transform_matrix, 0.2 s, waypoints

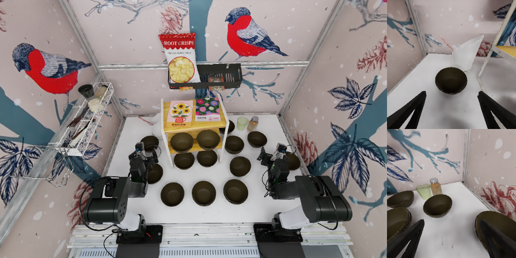R 358 -355 131, 95 -27 -17, -29 -95 -8, 92. L 376 324 125, 97 11 -22, 11 -99 1, 92. Camera -119 51 897, 64 1 -77, -1 -100 -2
right matrix: 0.144 -0.290 0.946 0.358 -0.126 -0.954 -0.273 -0.355 0.982 -0.080 -0.173 0.131; gripper: 0.092
left matrix: 0.214 0.111 0.970 0.376 0.036 -0.994 0.106 0.324 0.976 0.012 -0.217 0.125; gripper: 0.092

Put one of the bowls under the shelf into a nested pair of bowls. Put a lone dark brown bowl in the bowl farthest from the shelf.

right matrix: 0.205 -0.304 0.931 0.356 -0.198 -0.944 -0.264 -0.353 0.959 -0.130 -0.253 0.117; gripper: 0.052
left matrix: 0.294 0.103 0.950 0.365 -0.016 -0.994 0.112 0.322 0.956 -0.048 -0.291 0.110; gripper: 0.052
